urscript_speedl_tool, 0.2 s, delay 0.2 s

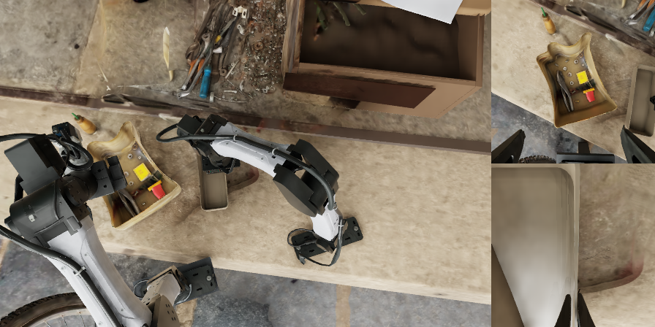R -63 915 255, 5 100 -4, 99 -5 12, 4. L -315 662 169, -16 88 44, 95 2 31, 92. Camera 972, 0 96 28, 100 0 0

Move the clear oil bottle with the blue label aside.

speedl(in_tool([-0.050, 0.290, -0.043, -0.06, -0.06, -0.31]), a=5) # right
rq_move(255) # right
speedl(in_tool([0.000, 0.000, 0.000, 0.00, 0.00, 0.00]), a=5) # left
rq_move(0) # left
